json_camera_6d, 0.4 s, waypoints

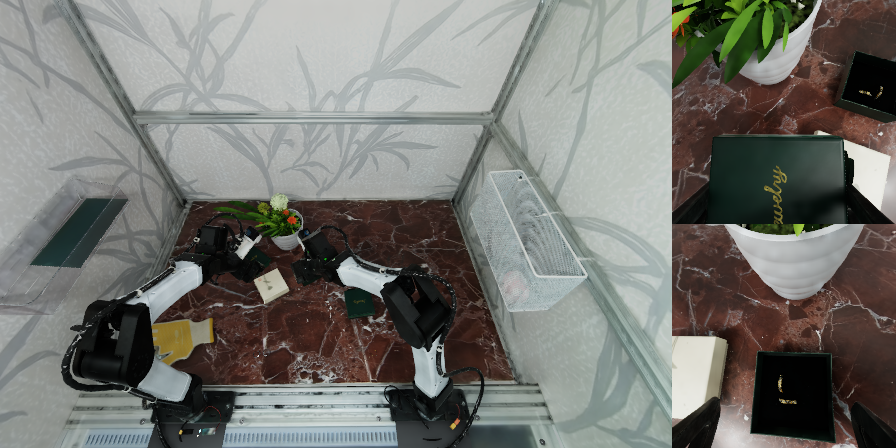R -91 131 956, -42 9 90, 84 -35 42, 95. L -269 117 929, 35 8 93, 80 50 -34, 85. Camera 905, 0 -63 -77
{"right": {"position": [-0.091, 0.131, 0.956], "rotation": [-0.355, -0.932, -0.069, 0.836, -0.350, 0.422], "gripper": 0.095}, "left": {"position": [-0.269, 0.117, 0.929], "rotation": [0.494, -0.862, -0.114, 0.797, 0.502, -0.337], "gripper": 0.085}}

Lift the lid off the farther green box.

{"right": {"position": [-0.096, 0.136, 0.975], "rotation": [-0.385, -0.914, -0.131, 0.848, -0.406, 0.339], "gripper": 0.095}, "left": {"position": [-0.269, 0.117, 0.929], "rotation": [0.500, -0.859, -0.113, 0.794, 0.506, -0.335], "gripper": 0.082}}
